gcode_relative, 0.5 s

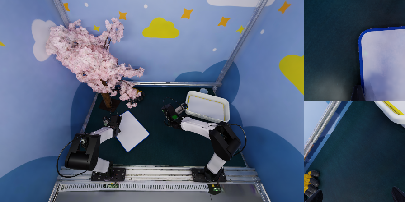R 403 -101 129, 82 -12 -55, -51 -60 -62, 87. L 284 352 15, 40 39 -83, 61 -79 -7, 0. Camera -126 55 888, 63 -1 -78, 0 -100 1

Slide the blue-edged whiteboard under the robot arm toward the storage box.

T1 G91 G1 X0.0 Y0.0 Z0.0 A0.0 B0.0 C0.0 S87.7
T2 G91 G1 X41.6 Y-51.9 Z0.2 A2.0 B-2.5 C-9.1 S0.0
